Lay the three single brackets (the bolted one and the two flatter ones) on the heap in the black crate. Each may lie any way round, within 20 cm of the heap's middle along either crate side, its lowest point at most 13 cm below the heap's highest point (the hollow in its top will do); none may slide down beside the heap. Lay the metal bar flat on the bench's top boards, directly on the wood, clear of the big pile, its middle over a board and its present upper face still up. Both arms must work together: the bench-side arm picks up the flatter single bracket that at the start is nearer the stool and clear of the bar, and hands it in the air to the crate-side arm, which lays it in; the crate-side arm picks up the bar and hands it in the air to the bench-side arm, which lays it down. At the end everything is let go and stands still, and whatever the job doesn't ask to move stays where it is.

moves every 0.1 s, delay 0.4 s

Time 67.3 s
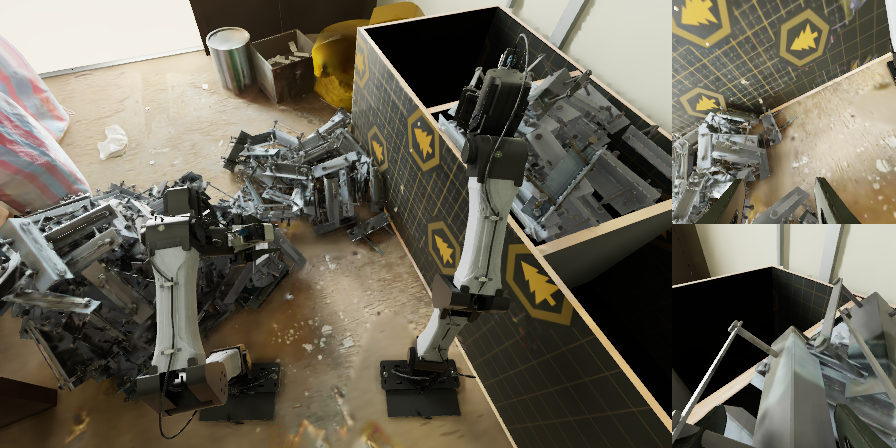C556 R580610404540526588591499459073 L469659348586542530511542410048

R497463491513500495500
R495459488514500495500
R494457487515500494500
R494461486513500495500
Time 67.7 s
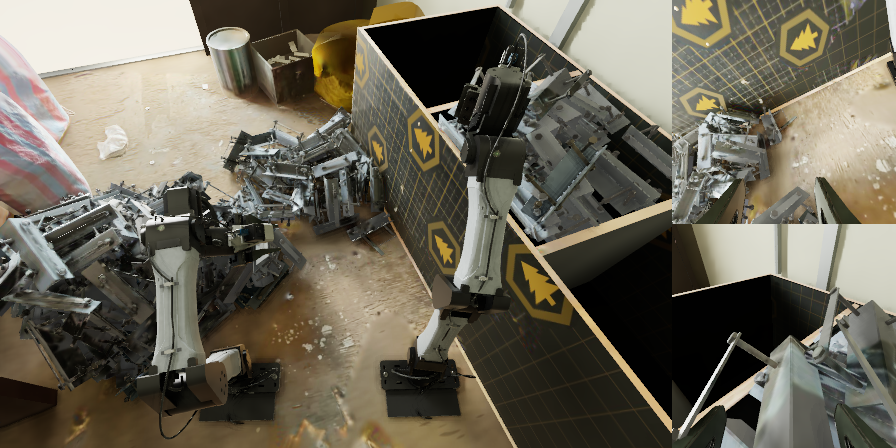C556 R581608405541521588591500458073 L469659348586542530511542410048

R494469486510499496500
R494473485508499497500
R494473485508499497500
R494473485509499497500
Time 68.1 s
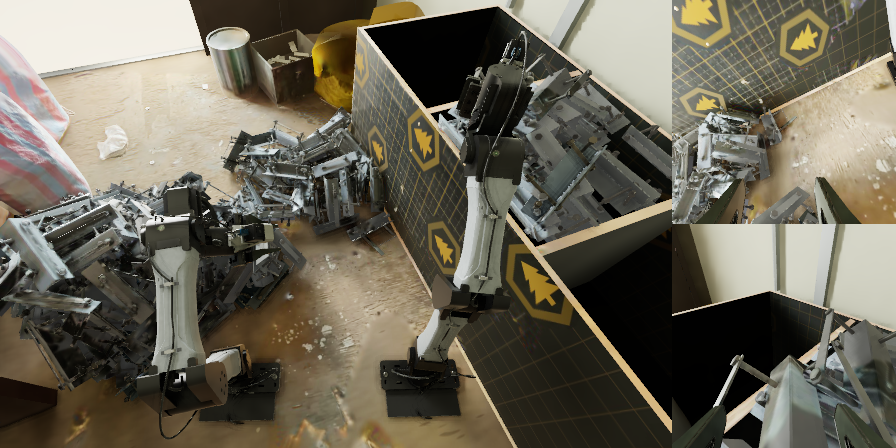C556 R581603406543513589590501457073 L469659348586542530511542410048

R494473485509499497500
R495478485507499498500
R497484487504500499500
R499491493
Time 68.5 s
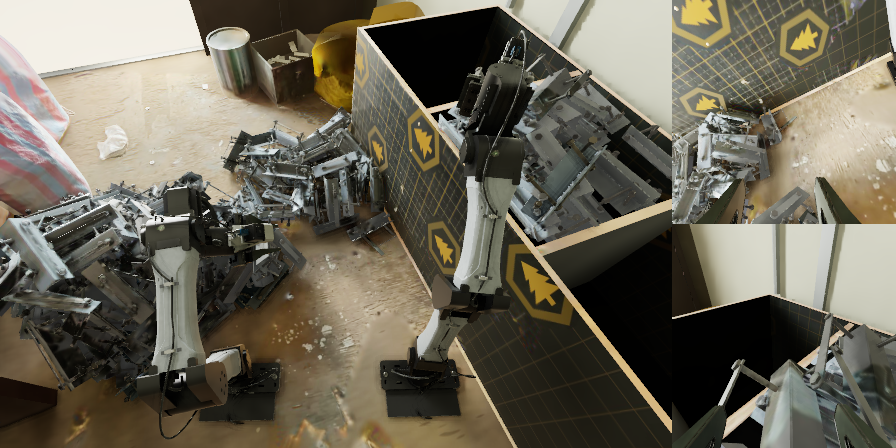C556 R581601406543511590590500457073 L469659348586542530511542410048

R500496499
R500498500
hold
R500498500
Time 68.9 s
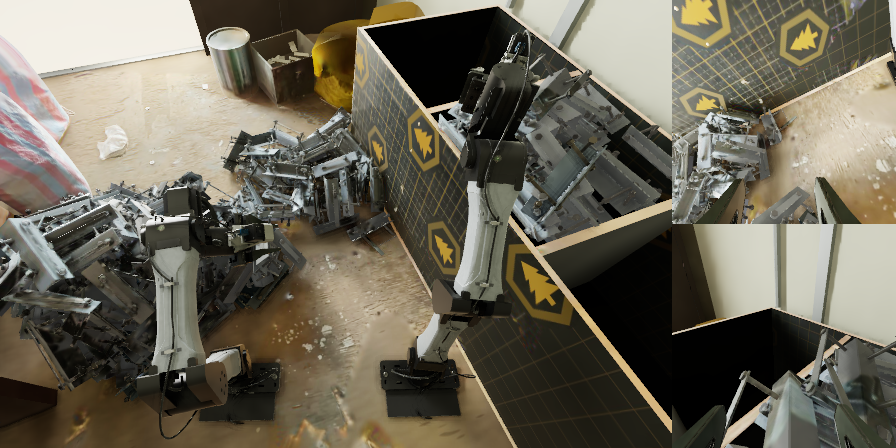C556 R579596403542506590591501458073 L469659348586542530511542410048

hold
hold
R500502502
R500503502
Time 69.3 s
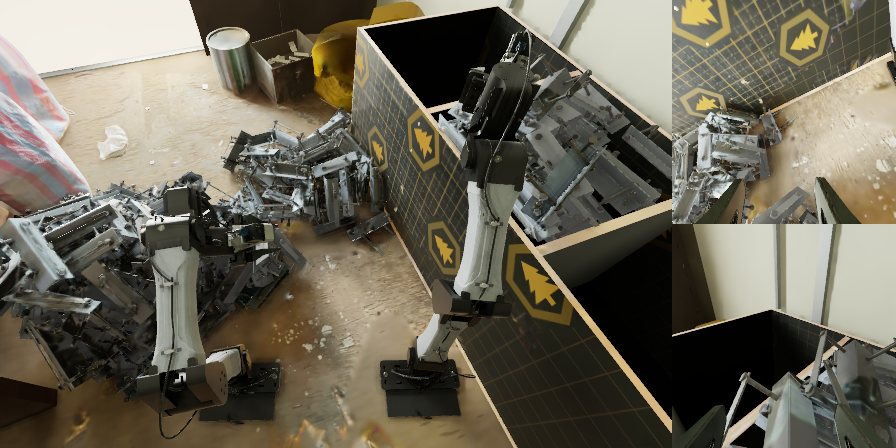C556 R579595402543505590590501457073 L469659348586542530511542410048

R500503502
R500503503
R492499496499497498500
R485494490500494495500
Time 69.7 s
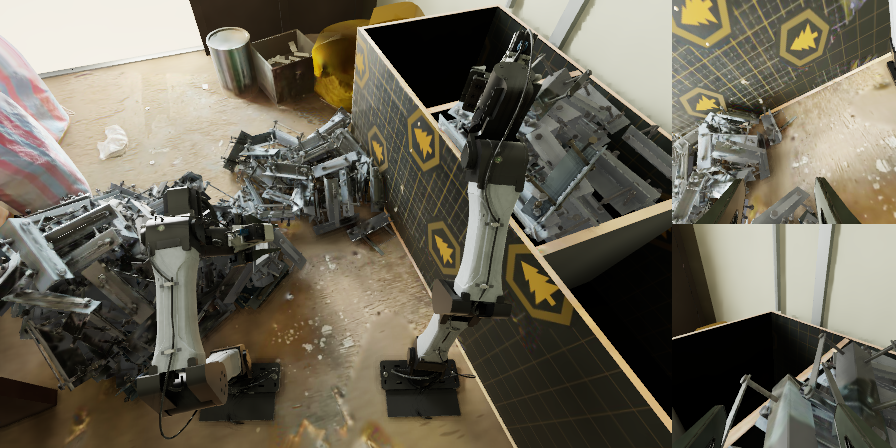C556 R579595402543504590590502457073 L469659348586542530511542410048

R476492483499491492500
R470490476499488490500
R464494473497485489500
R462502475494484488500
R462515481490483488500
R463526488488484488500
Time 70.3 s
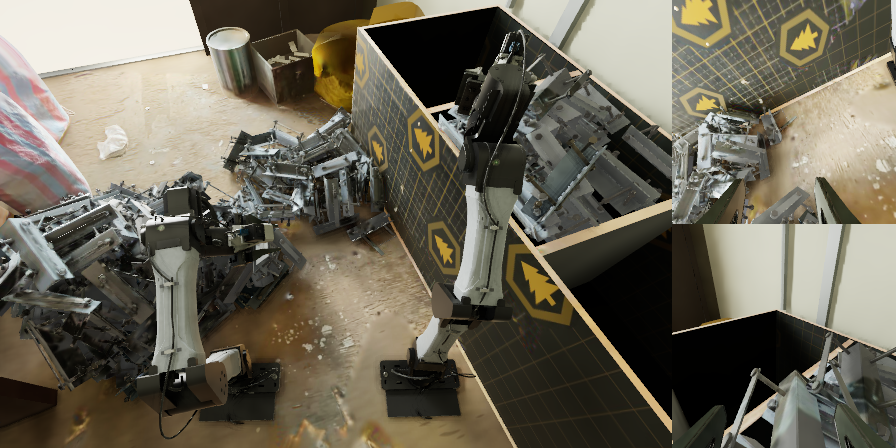C556 R575594400539504592592497462073 L469659348586542530511542410048

R465533493486484488500
R467537494485485489500
R470538494485486490500
R472538493485486492500
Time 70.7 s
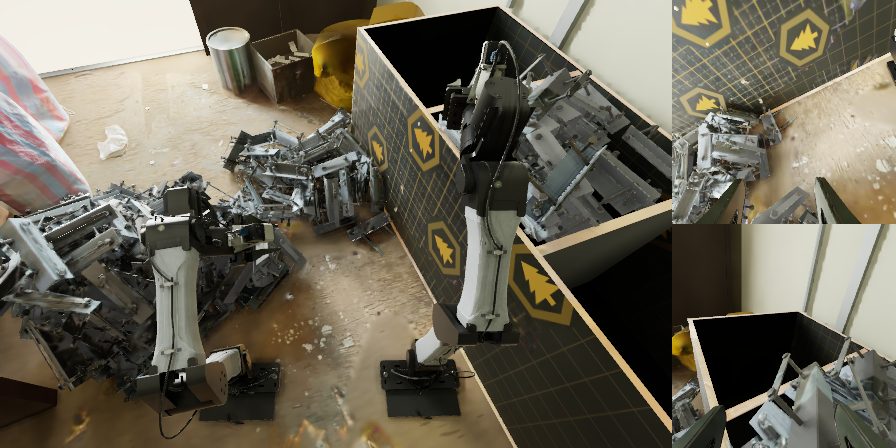C556 R562595391523506597596484478073 L469659348586542530511542410048

R474539492485487493500
R476539492485488493500
R477541492485488494500
R478541492485488494500
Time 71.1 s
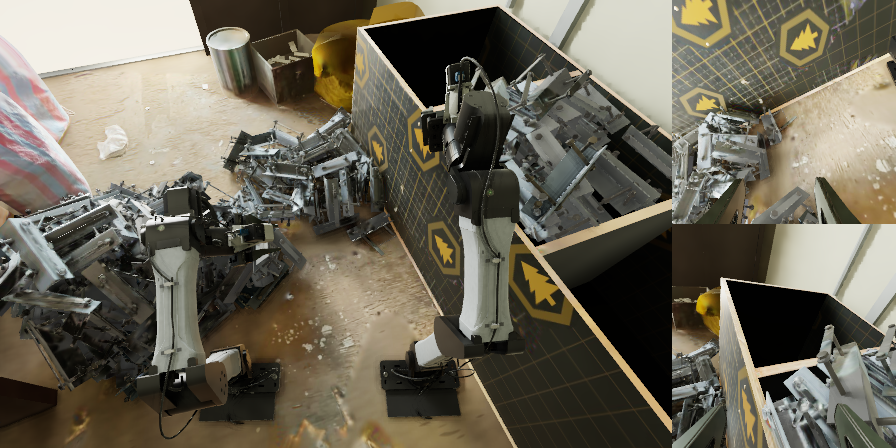C556 R554605390512520597596473494073 L469659348586542530511542410048

R480542491484489495496
R481542491483489496500
R483543493483490497494
R483545496483491497500
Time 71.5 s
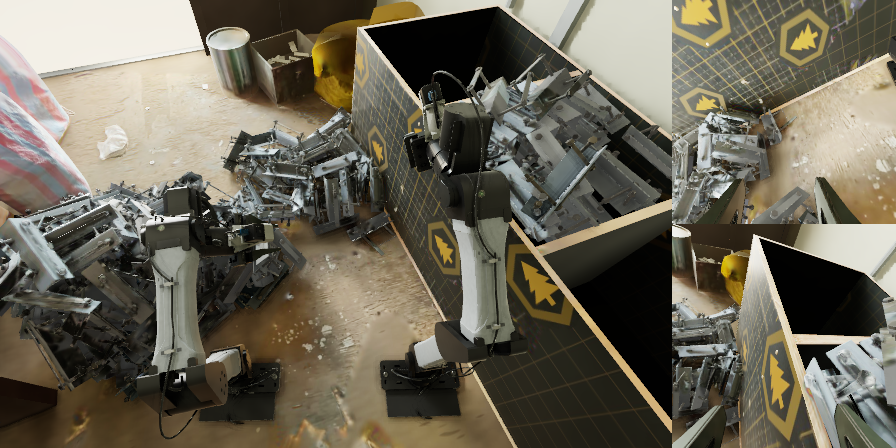C556 R546618388504537593594466510073 L469659348586542530511542410048

R485550500482492498494
R486552503481493498500
R488554505481494498495
R488554505482494499500
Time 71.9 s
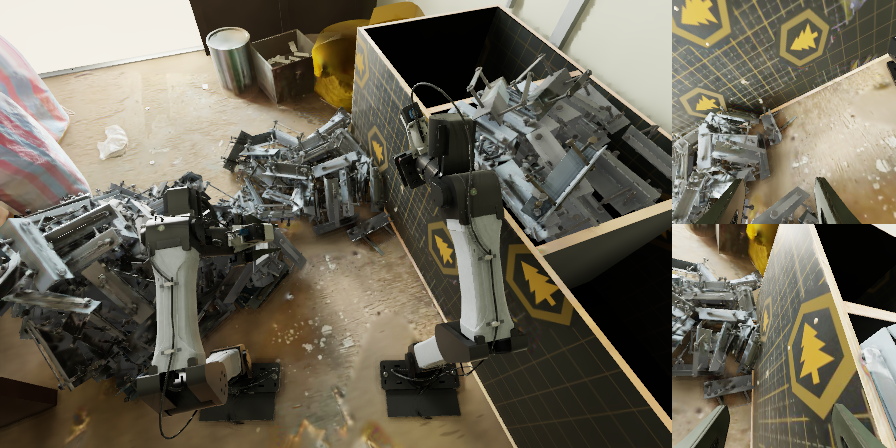C556 R541632385497554584590465526067 L469659348586542530511542410048

R489554503482494499495
R489554500482494499500
R489555500483494499500
R490555499483494500500
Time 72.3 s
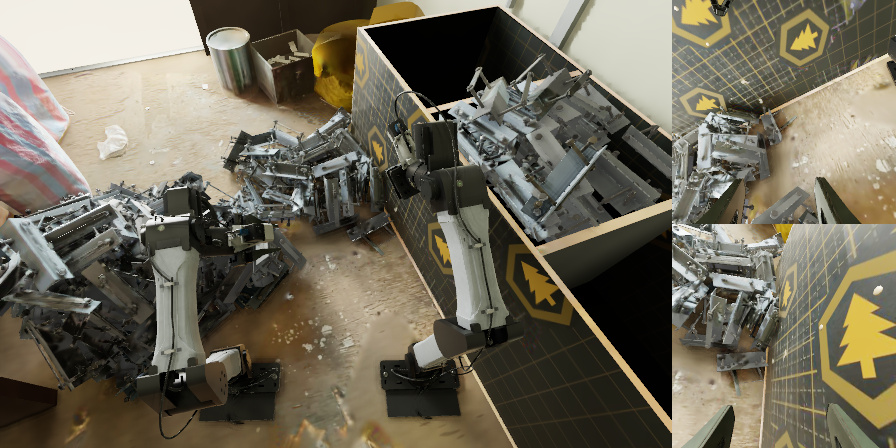C556 R539644385496567574588467535062 L469659348586542530511542410048

R491554498483494500495
R491553499484494500495
R492553499484494501500
R492553499485495501500
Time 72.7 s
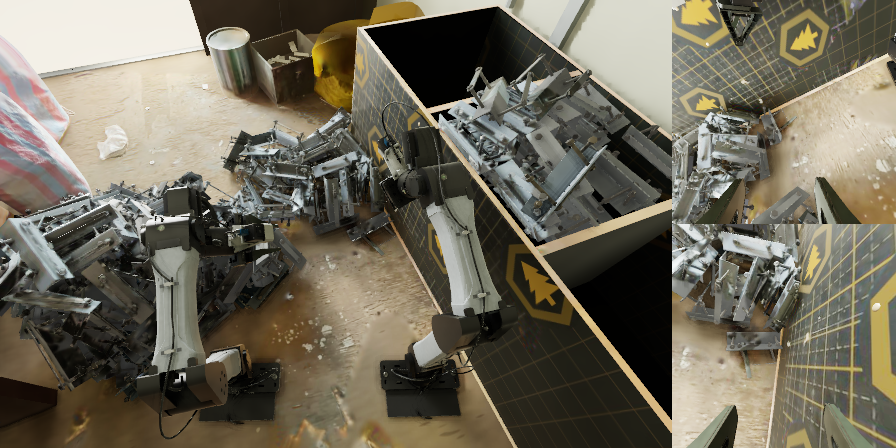C556 R536661386495580560585472544058 L469659348586542530511542410047

R494553499485495501500
R495553498485495501500
R497554499485496502500
R498554499485496502500
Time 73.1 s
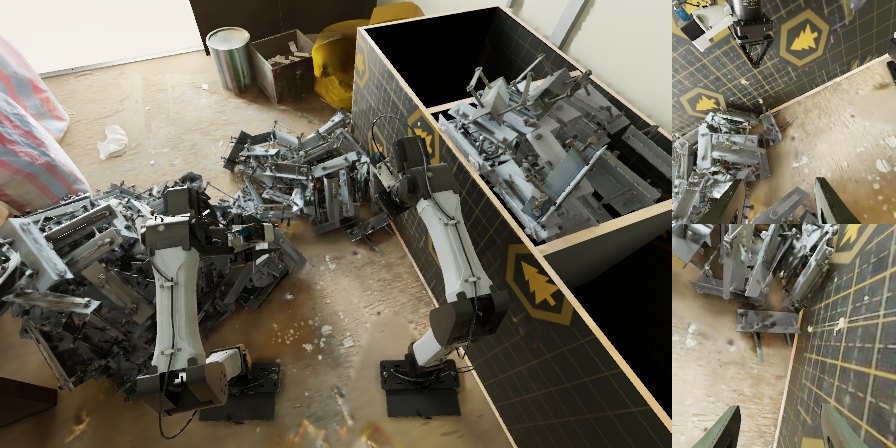C556 R535673386494587549583478551054 L469659348586542530511542410047

R498553499486497503500
R501553499486497503500
R502553499486498503500
R503553499487498503500
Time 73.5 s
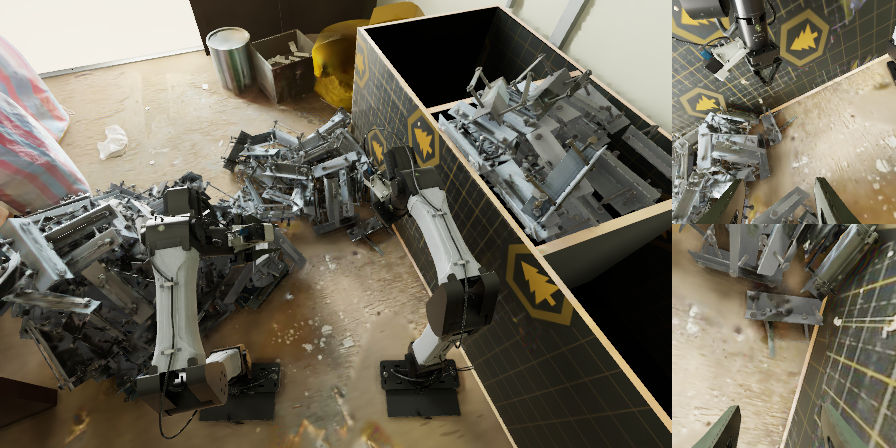C556 R533690386493594534580485558054 L469659348586542530511542410047

R502538498490498503500
R503535496492499504500
R503532497494499504500
R503535496493500504500
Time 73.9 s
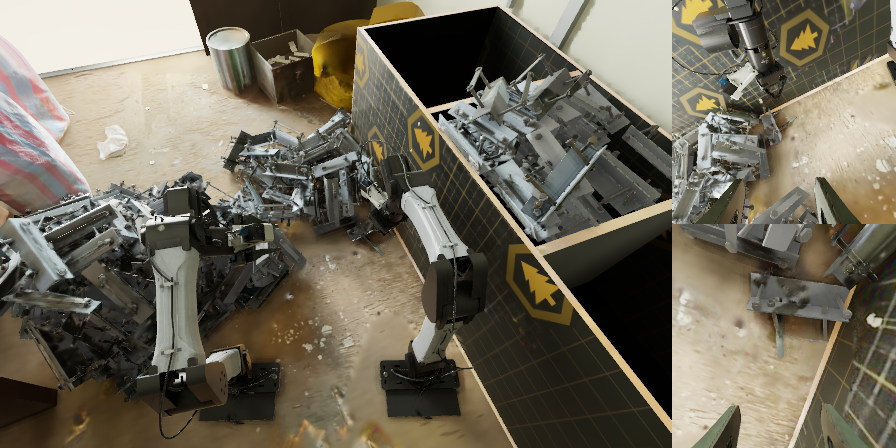C556 R533704388492597523579492560054 L469659348586542530511542410047

R503530495493500503500
R502526494494500503500
R503523495496500503500
R503523495496500503500
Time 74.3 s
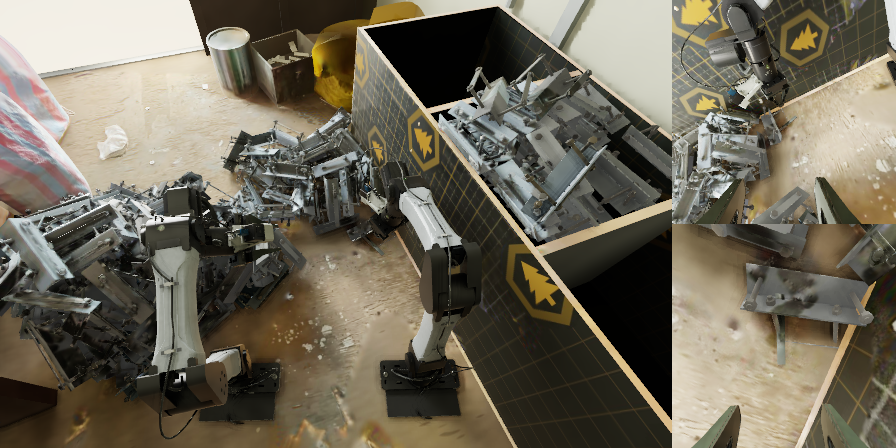C556 R534711388491598519579495561054 L469659348586542530511542410047

R503523494495500502500
R503522493495500502500
R503521493496500502500
R503521493496500502500
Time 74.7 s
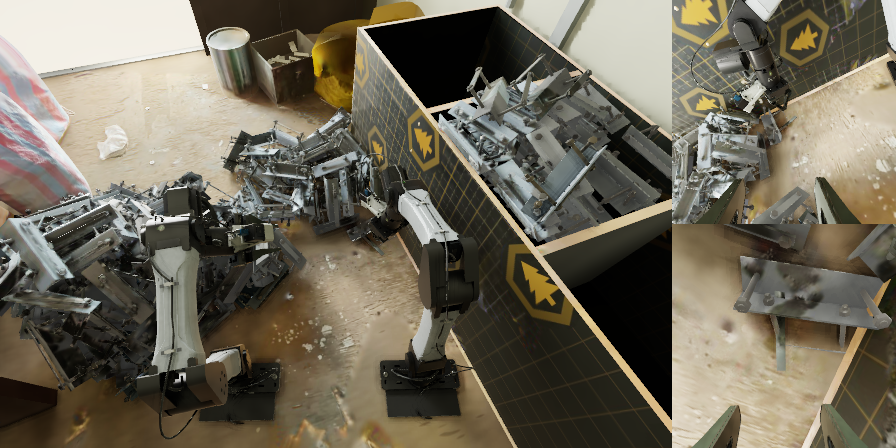C556 R535716389490598518579497562054 L469659348586542530511542410047

R503520493496500502500
R503517493496500503500
R503515493496500503500
R502513493496501503500
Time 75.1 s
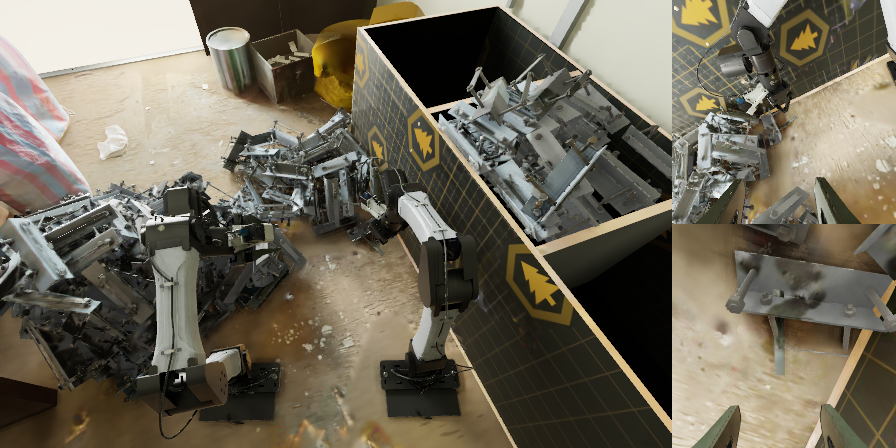C556 R535719389490598517579497562054 L469659348586542530511542410047

R501513493496501502500
R501513493496500502500
R501513493496500502500
R501510495496501502500
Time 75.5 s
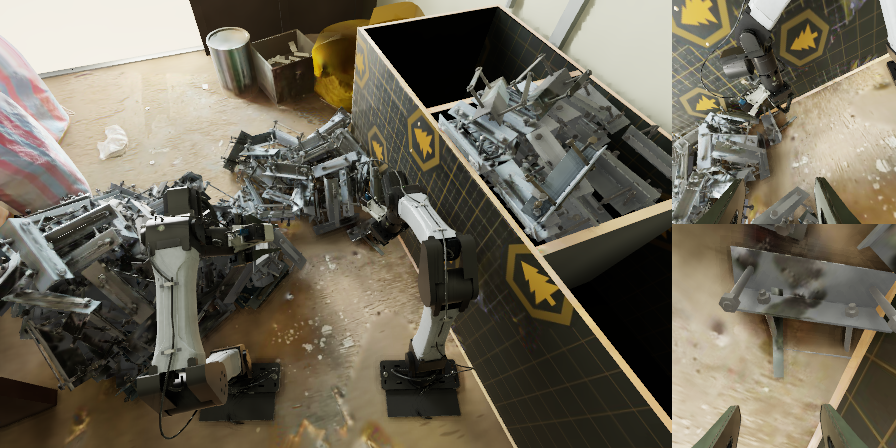C556 R535721389490598517578497562054 L469659348586542530511542410047

R500505497
R500502499
hold
hold
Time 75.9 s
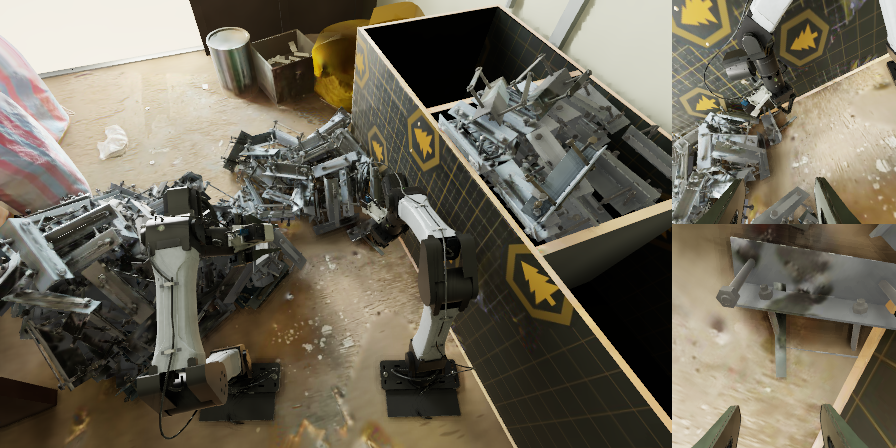C556 R536723388490598515579499562054 L469659348586542530511542410047

hold
hold
R500511499
R500522499
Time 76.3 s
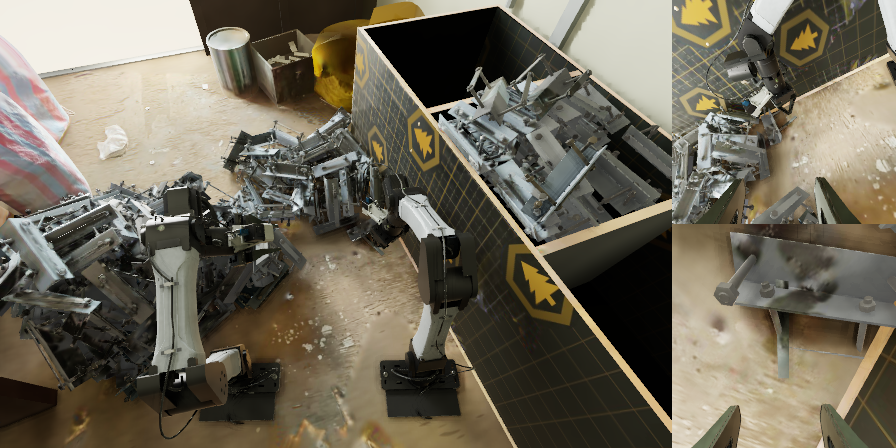C556 R536724388488598514579501562054 L469659348586542530511542410047

R500532499499499500500
R500535498
R500529498
R500522498
R500514500
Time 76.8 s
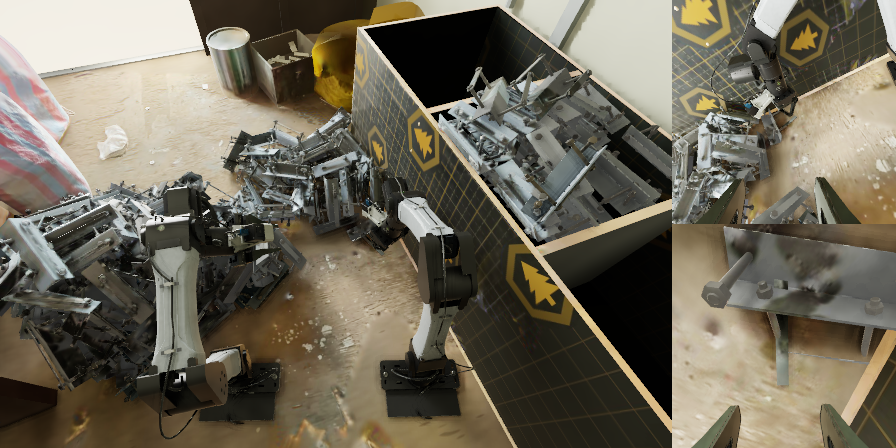C556 R536730388488598514579501562054 L469659348586542530511542410047

R500511501
R500510501
R500510501
R500509499
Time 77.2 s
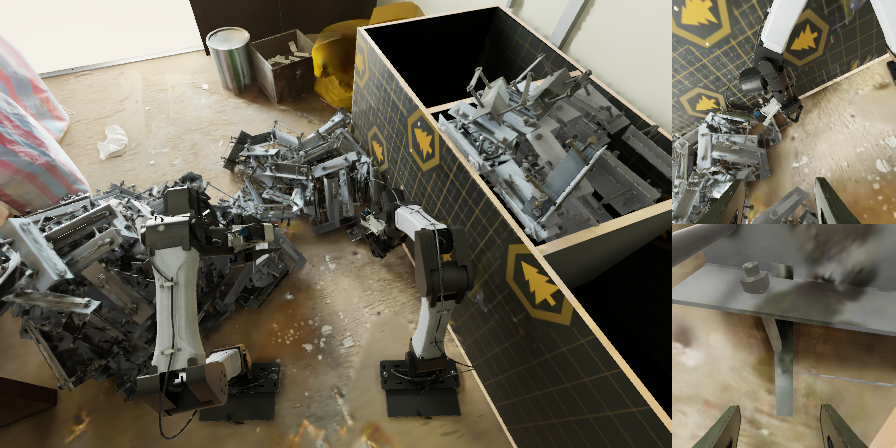C556 R536738387488598513579501562054 L469659348586542530511542410047

R501508497
R501508496
R501508496
R501508496
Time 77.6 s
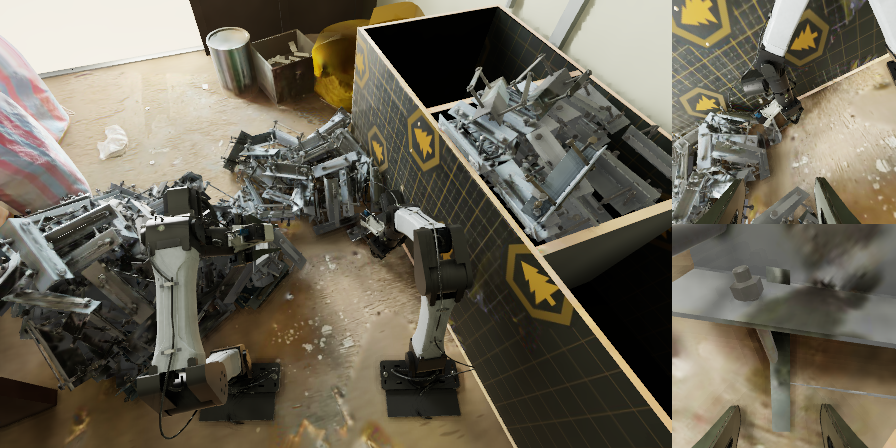C556 R535740388488598515579500562054 L469659348586542530511542410047

R501508496
R501508496
R501508496
R501508496498499499460
R501508496498499499460
R499508493497499500467
R499508493497499500485
R500508493497500499490
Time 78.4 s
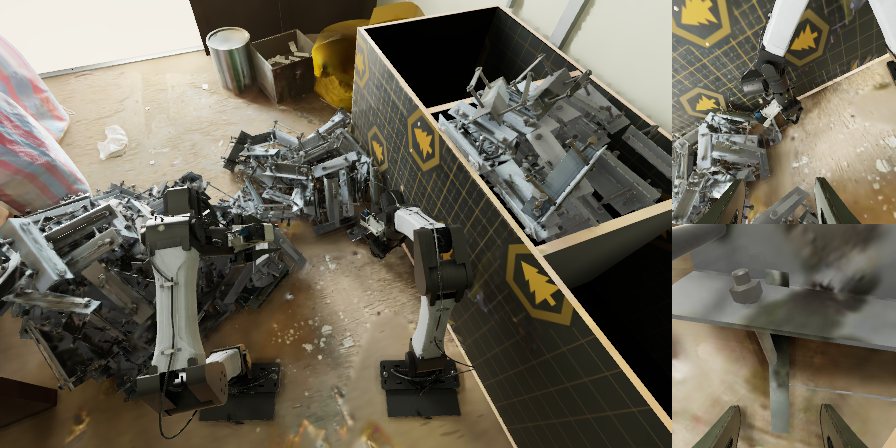C556 R536740389488598516579500562043 L469659348586542530511542410047

R499508493497500499490
R499508493497500500490
R503504490496500499490
R505500487496500498490
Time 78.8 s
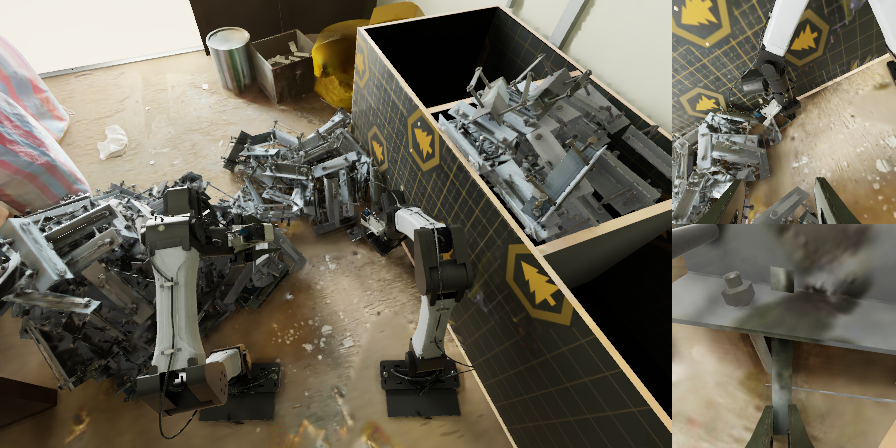C556 R536740389488598516578499562011 L469659348586542530511542410047

R507498482495499497490
R511496479494499497490
R512492478493500495490
R512489481494500494490
R510483484495500493490
R510477488497500492490
R507465495499499492490
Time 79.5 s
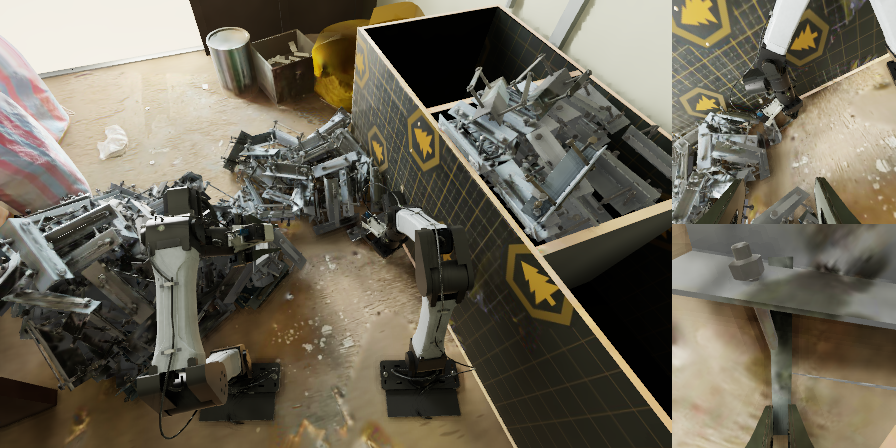C556 R537740386488599512578502562011 L469659348586542530511542410047

R504453502502499493490
R499444513508500495490
R494439519512500497490
R494449519513500498490
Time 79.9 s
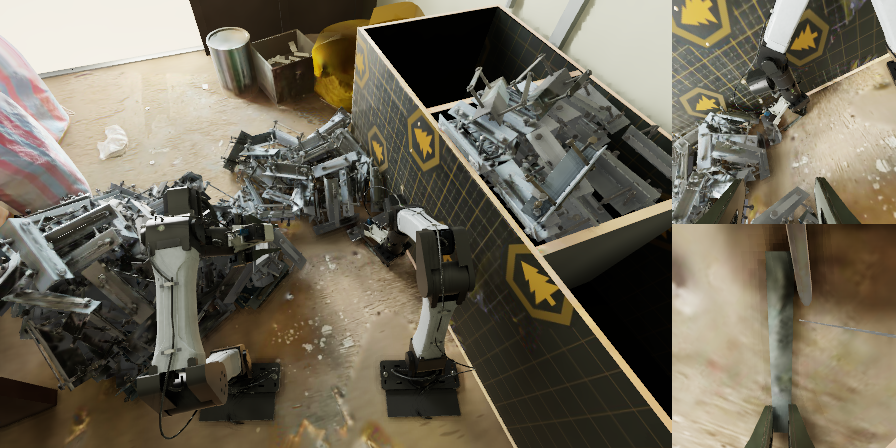C556 R540739375493600495578508561011 L469659348586542530511542410047

R496462518512500499490
R498472514510500499490
R498475512509500498490
R498475513509500498490
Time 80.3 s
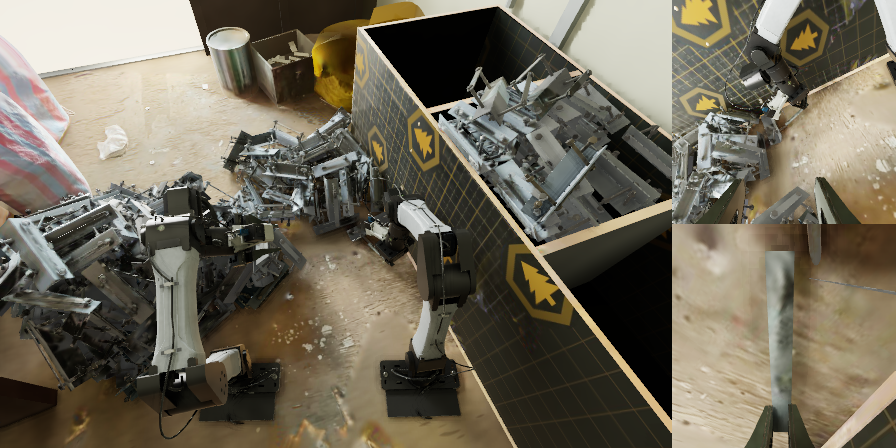C556 R540729375496600494578507562011 L469659348586542530511542410047

R498475513509500498490
R498478511508500499490
R499486507505501500490
R500494502
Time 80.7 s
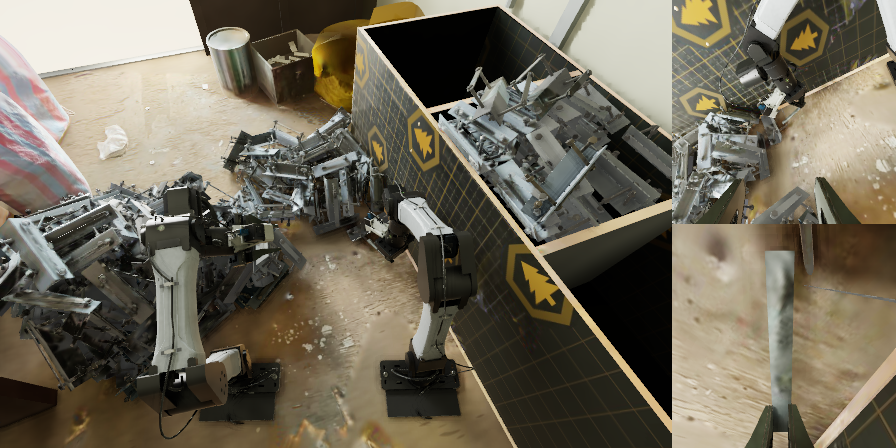C556 R540728375497600495578506562011 L469659348586542530511542410047

hold
hold
hold
hold
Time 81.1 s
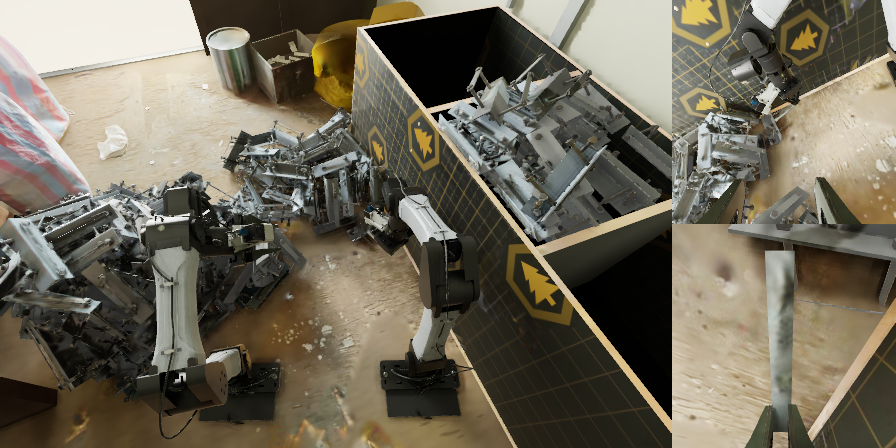C556 R539722378497600502578501562011 L469659348586542530511542410047

R497497499503496502490
R494494497505493505490
R491490493508487508490
R487491488509483511490
R484493484509479513490
R483494484509478513490
R481494485509477514490
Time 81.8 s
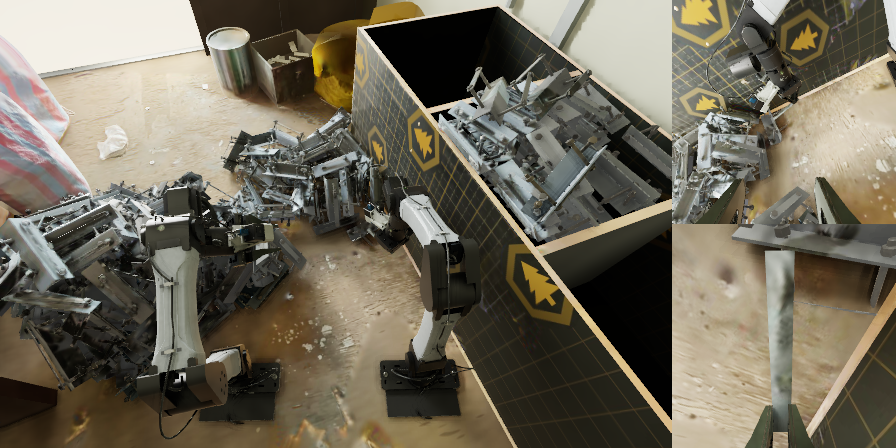C556 R539720379496600507577499564011 L469659348586542530511542410047

R480493485509477514490
R479492486509476514490
R479491487510476514490
R477489488510476515490
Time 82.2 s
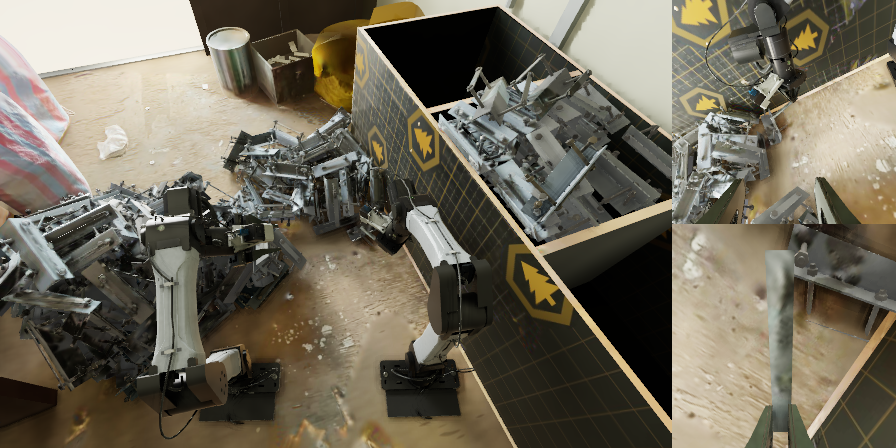C556 R534713376483597519564496576011 L469659348586542530511542410047

R475488487510476515490
R471485488511477515490
R468482489511477515490
R465479489511477515490
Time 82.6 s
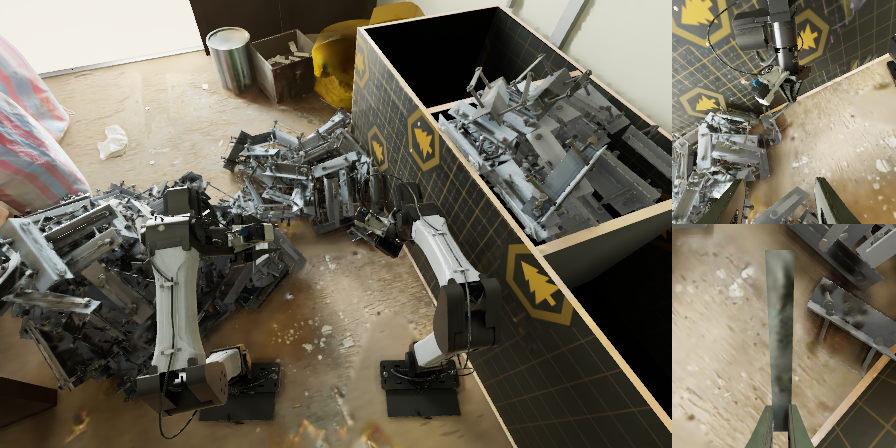C556 R528707374467591526547492588011 L469659348586542530511542410047

R461477489511476515490
R459472488512476515490
R459466488514476515490
R459460488515477515490
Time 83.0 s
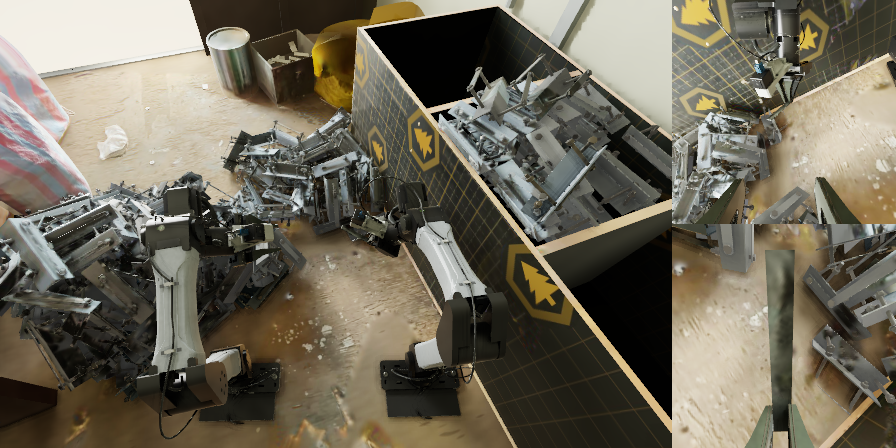C556 R521700372450582530530484594011 L469659348586542530511542410047

R459456487516477516490
R459455483515477516490
R460455480514477515490
R462458478511482512490
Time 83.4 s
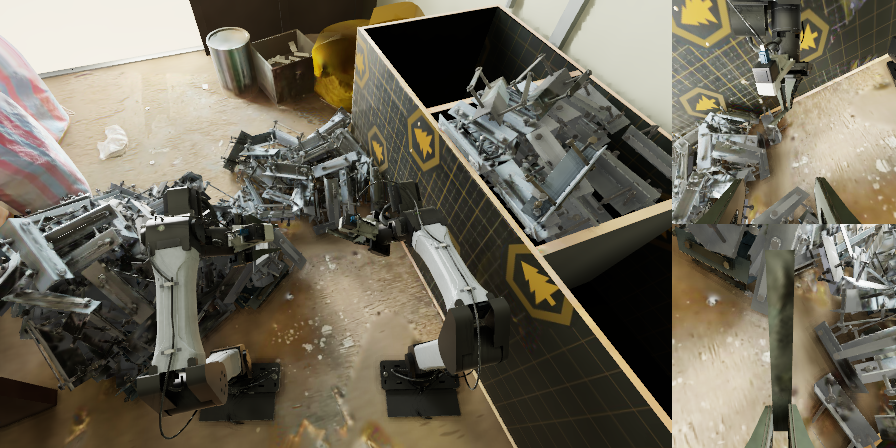C556 R509690368433570526510474596011 L469659348586542530511542410047

R464462479508487510490
R477475486503493507490
R489487494500497504490
R495496499499499503490
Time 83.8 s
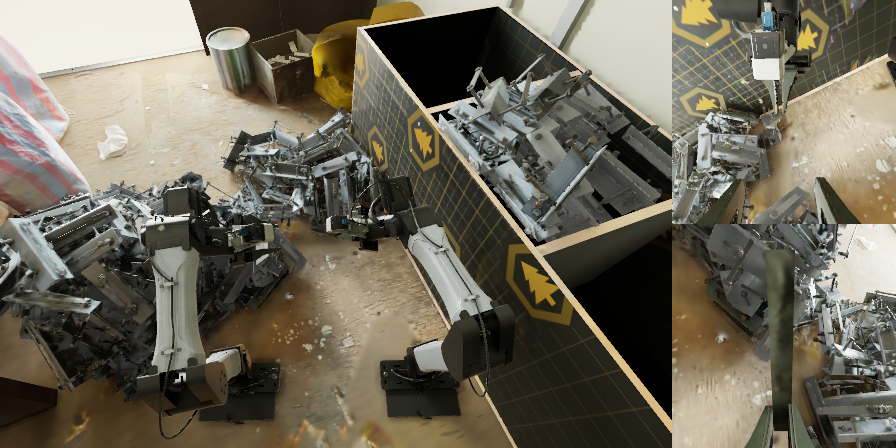C556 R498679364422559521496462592011 L469659348586542530511542410047

R496498500499498502490
R496499500499498502490
R497499500
R497500500
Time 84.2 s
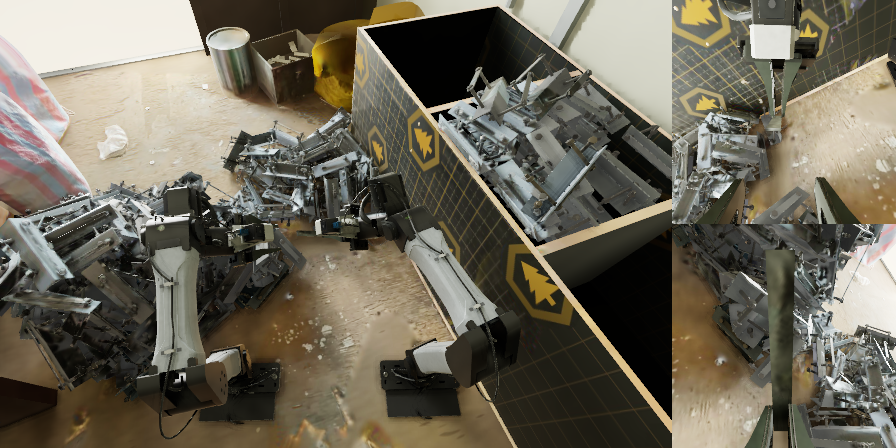C556 R492671360418554518491456589011 L469659348586542530511542410047

R497500500
R498501501
R499502501
R499502502
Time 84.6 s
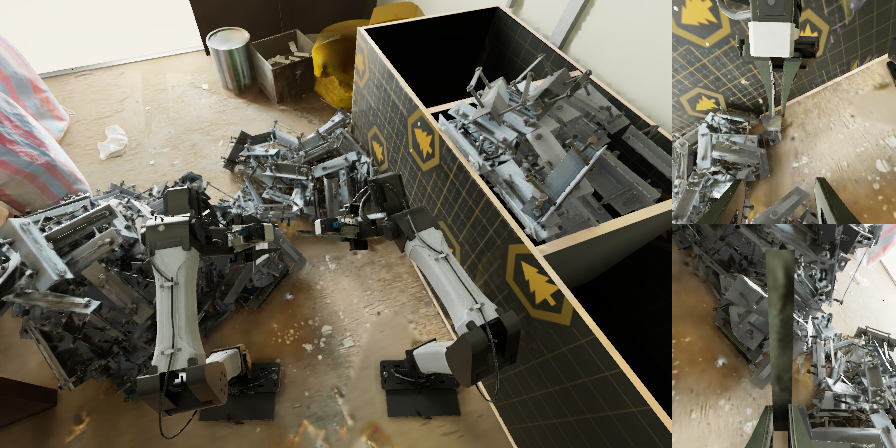C556 R492671360417553518491456589011 L469659348586542530511542410047

R500502501
hold
hold
hold
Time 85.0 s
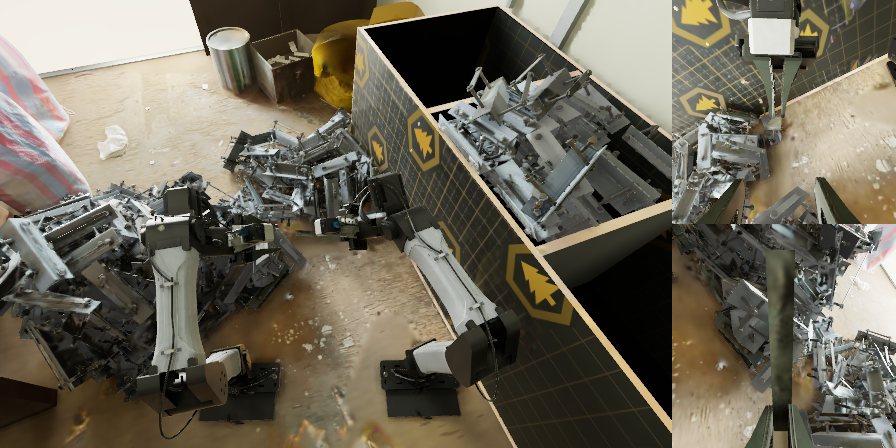C556 R491671359416552516490456589011 L469659348586542530511542410047

L504500501
L509500502
L513499502500501499500
L516499500
L517499501497500498500
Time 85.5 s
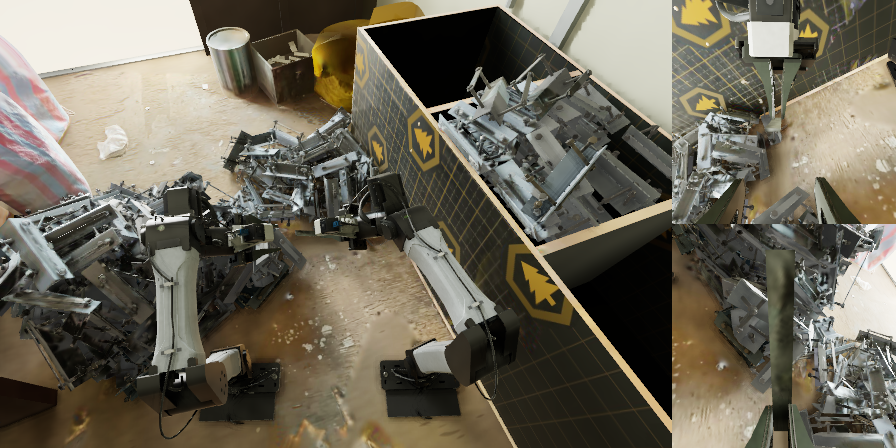C556 R491671359416552516490456589011 L469659348586542530511542410047

L517499501496500498500
L516502501495499499500
L514505502495498500500
L510507502495497500500
